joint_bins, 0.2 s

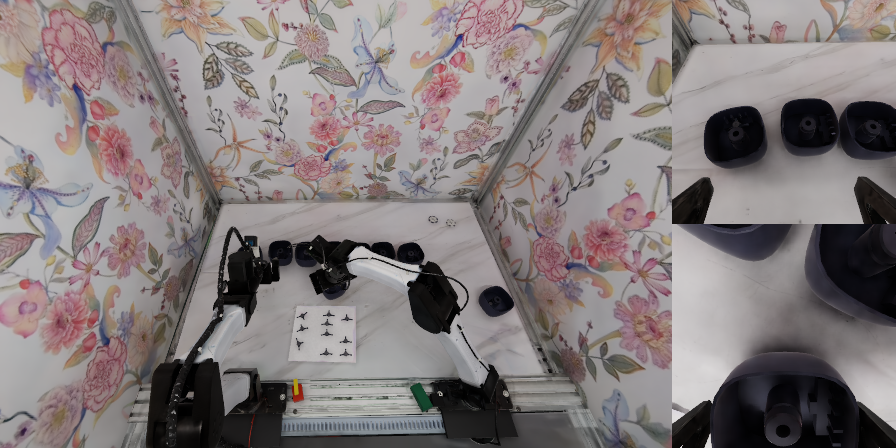R joints 51 134 112 -55 7 25, 332 82 53, 24 11 -96, 43 -90 0, 95. L joints 0 67 31 4 0 0, 355 306 148, 85 0 -53, 0 -100 0, 96. Camera -126 75 910, 64 -1 -77, -2 -100 0

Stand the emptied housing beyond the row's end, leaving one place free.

128 127 126 129 128 128 254 128 128 128 128 128 128 255
